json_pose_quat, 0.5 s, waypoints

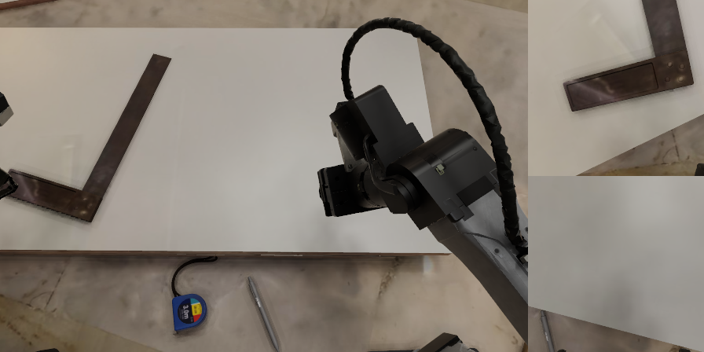R 262 -162 219, 29 15 -94, 19 -98 -9, 62. L 297 359 258, 31 0 -95, -56 -81 -18, 93. Camera 53 -41 792, 38 0 -92, -3 -100 -1
{"right": {"position": [0.262, -0.162, 0.219], "rotation": [0.062, -0.982, -0.087, -0.154], "gripper": 0.062}, "left": {"position": [0.297, 0.359, 0.258], "rotation": [0.046, -0.940, 0.304, -0.149], "gripper": 0.093}}

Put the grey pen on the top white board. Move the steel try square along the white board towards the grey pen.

{"right": {"position": [0.220, -0.102, 0.179], "rotation": [0.048, -0.985, -0.111, -0.120], "gripper": 0.056}, "left": {"position": [0.303, 0.357, 0.240], "rotation": [0.047, -0.897, 0.426, -0.112]}}
